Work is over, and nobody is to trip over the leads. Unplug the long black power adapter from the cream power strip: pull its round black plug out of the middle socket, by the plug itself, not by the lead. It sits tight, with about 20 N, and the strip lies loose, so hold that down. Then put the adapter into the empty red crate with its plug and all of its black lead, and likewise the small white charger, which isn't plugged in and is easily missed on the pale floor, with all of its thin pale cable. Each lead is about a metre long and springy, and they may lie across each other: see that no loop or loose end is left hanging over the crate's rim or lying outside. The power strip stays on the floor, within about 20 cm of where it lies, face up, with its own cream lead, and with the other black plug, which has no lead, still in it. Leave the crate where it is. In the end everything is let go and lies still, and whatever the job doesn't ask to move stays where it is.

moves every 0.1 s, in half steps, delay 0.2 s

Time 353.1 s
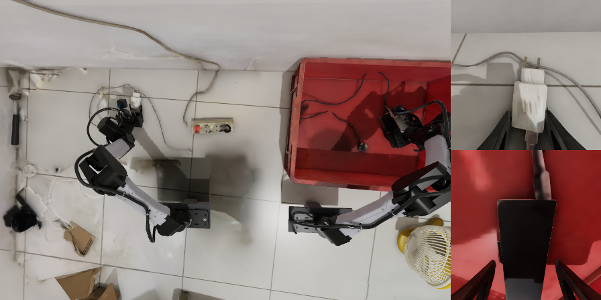C598 R632794246492599511586501550075 L363799272504565576600500494045

L501506496
L501506496
L501506496
L503506495
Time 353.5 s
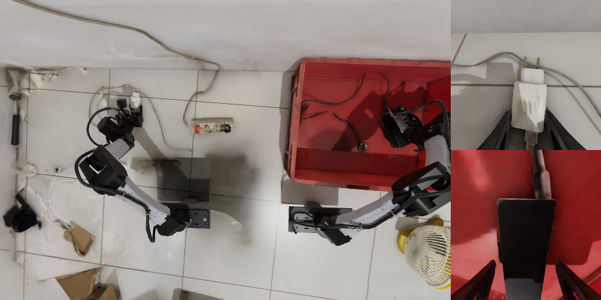C598 R632794246492599511586501550075 L363799272504565576600500494045

L503506495
L503506495
L503506495
L503504495
L501504496
L503506495
L503504495
L503504495
L501504498
R495452497 L505470482498502501490
R491404496 L509436468498504501490
R492358500503498495500 L515402458498506501490
R505320517513496486500 L503370468504508505490
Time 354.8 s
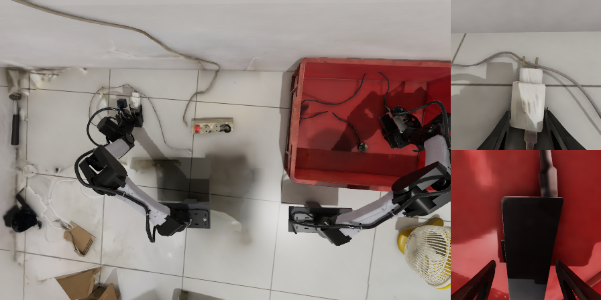C598 R630794244490599508586505550075 L364799271506567574600499493045

R512358526514496483500 L481376499514506513490
R498368521513492482500 L477352513522510519490
R479372508510488483500 L492344502521514515490
R468350505510482478500 L512330492520520513490
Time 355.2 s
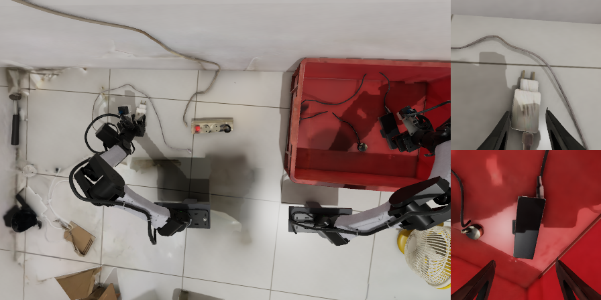C598 R630774243493599510586502550075 L369792261511573567599493493045

R481372520514484477500 L498354509525518516490
R476370519516482475500 L507354510525520516490
R464372506512480478500 L531358499522526510490
R453354503512476476500 L548340494524530510490
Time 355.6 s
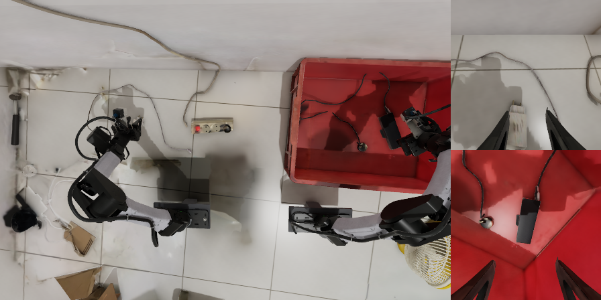C598 R627756243500599513583493555075 L372777257514573567599493487045

R470378513513482480500 L527358513530526516490
R460382512514480483500 L538360516534530515490
R443384506513478488500 L561366503528534509490
R417368509519472492500 L585354498527540507490
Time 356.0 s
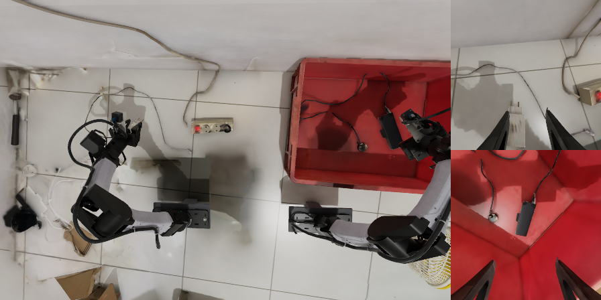C598 R621740242506598517577485562075 L378763253522572566597492477045

R438388516521478492500 L558370514532532511490
R430392518522476498500 L560368514534534511490
R422412517519476507500 L562384505529532506490
R409412518522474512500 L566378506529534508490
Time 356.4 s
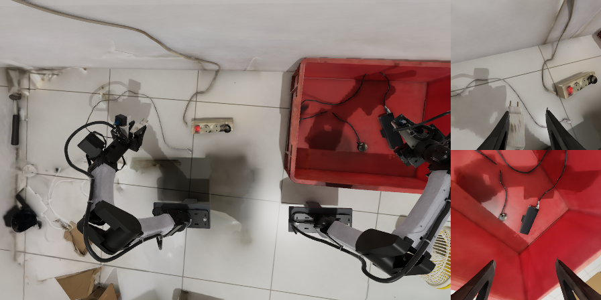C598 R611727240506598519570482570075 L389751250532570564593490464045

R409408522527476513500 L560372514534532511490
R429422521524480510500 L541386519534526511490
R425430522523480514500 L540384522534526511490
R415436516522480519500 L547382518534528509490
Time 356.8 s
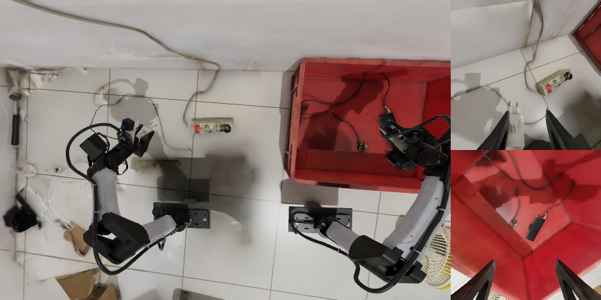C598 R599719239496598521563486576075 L400743247543569559587486452045

R400434515521478523500 L558374514536530508490
R422438517522482517500 L541386519536524510490
R419442515522482519496 L545388518538524508490
R414444513521482521500 L555390511535528506490
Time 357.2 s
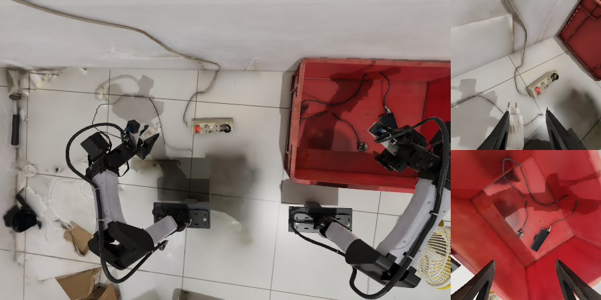C598 R588715239485596523558490581075 L408735245551567555580486442045

R396442507520478527500 L569384507535532504490
R419448507519484522500 L548394515535524506490
R416452506517484522500 L550396515537524506490
R409454502516482525500 L562398507534526503490
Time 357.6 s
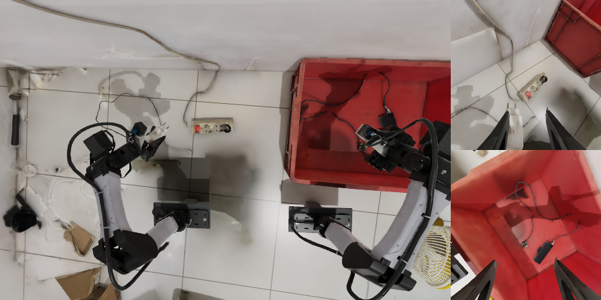C598 R578712239473593525552492585072 L417728244558564550573486433045

R393452498515478531500 L578392502534532501490
R416458497514484525500 L556402507536524502490
R415458495514484525500 L557404509535524500490
R406458492512484528500 L567408501533526499490
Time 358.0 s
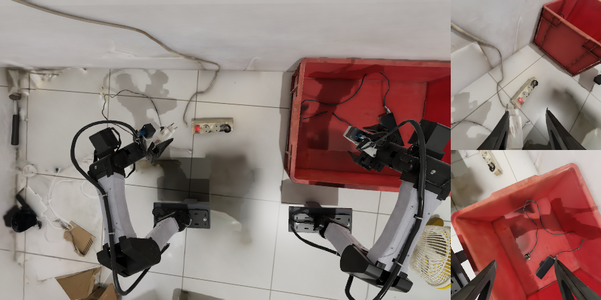C598 R567708240462589525546495589072 L426722243565562544564486425045

R391456490511480532500 L585402498534532496490
R416458491510486526500 L563410502534524496490
R416458489510488528500 L563414502534524496490
R407458488509486531500 L572418498532526495490
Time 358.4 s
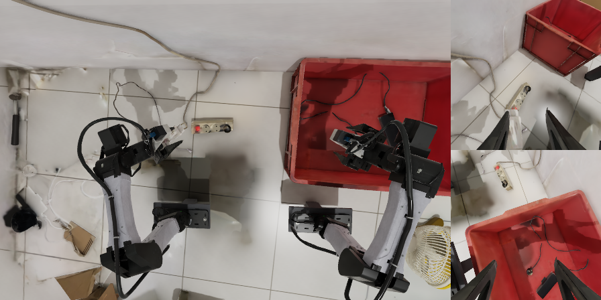C598 R555706239450583523538496593072 L436717242571560537554487417045

R392452486510482535500 L591416492531532493490
R418456491510488528500 L565420496529522492490
R419456492511488530494 L566422497528522490490
R412454490510486533494 L576426495528524488490
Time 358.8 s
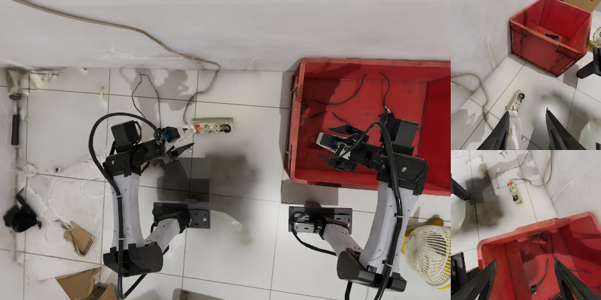C598 R544704238439577519530500595072 L447714240576558528542489410045

R394450487508482535500 L594428493527530486490
R419454486508488529500 L568430497526520488490
R420452484506488529500 L566432499523520487490
R414450483507486531500 L575436499523522485490
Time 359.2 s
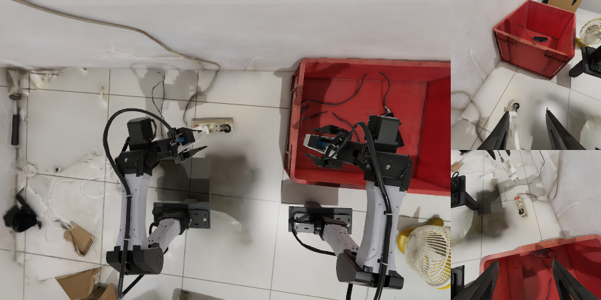C598 R533702238429569516523501597066 L458712239581556519529490405045

R403450480506482534500 L587436498522528483490
R423454479503486530500 L568442497518520484490
R433456478502488529500 L556444500518518484490
R440456480503490526500 L552442499518516484490
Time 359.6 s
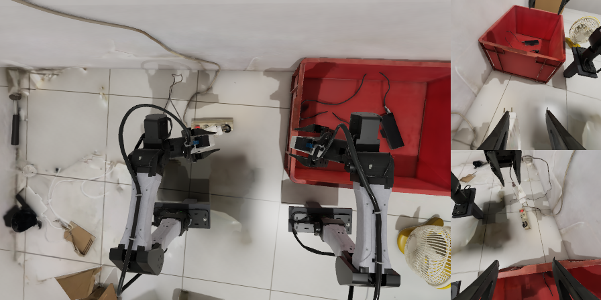C598 R521699238421560512515500599066 L469711237584553511518492402045

R441456477503488524500 L552444499516516485490
R450456477502490522500 L546444501516514485490
R456458477502490520500 L540442503518512484490
R460462478501492518500 L534442503518510484490
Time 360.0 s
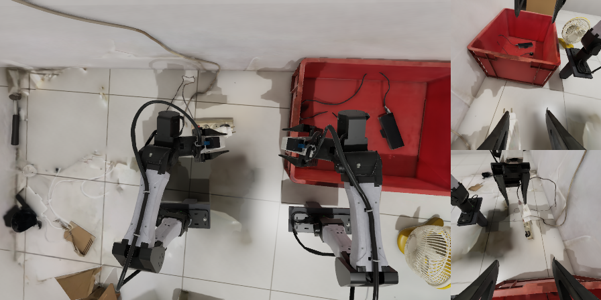C598 R514698238416553509511500599066 L476711236585552505510492401045

R463462480503492516500 L532442501516510485490
R467464478503492516500 L530442502516510485490
R467464478503492516500 L530442504516510485490
R467464478502492514500 L530442502516510485490
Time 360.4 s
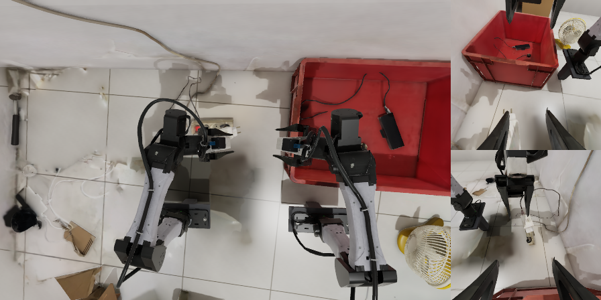C598 R510697238413550507509500600066 L480711236586551501506493400045

R472464477501492512500 L526442503516508485490
R479466479501494512500 L520442503517506487490
R484466482503496512500 L516444504517504487490
R484468482503496510500 L514444504517504487490
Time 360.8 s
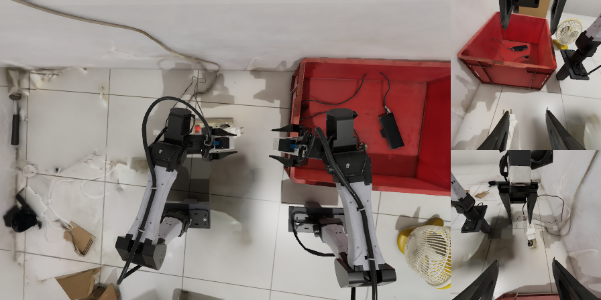C598 R508696237412547506507501600066 L482711236586550499503492400045

R486468479503496510500 L514444504517504487490
R486468481505494509500 L513444502517504487490
R489472484504496507500 L511450501515504487490
R491482490502496506500 L505462496512504490490
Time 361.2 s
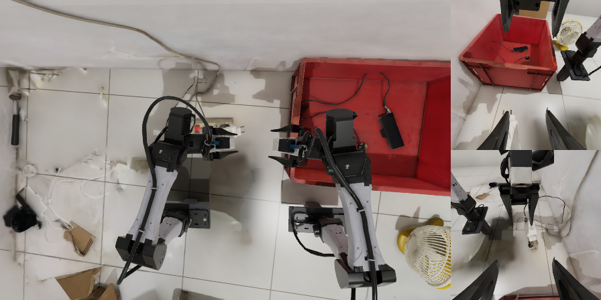C598 R507695236411546505507501600066 L483709236587549500503494400045

R494490495 L503470495509502495490
R498496499 L501480498508502498490
L499492498
hold
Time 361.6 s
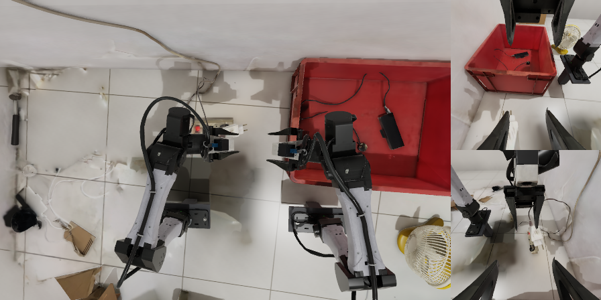C598 R506692235410543504505500600066 L484704236589545500501498400045

L498504501
L498504501
L498504501
L498504501
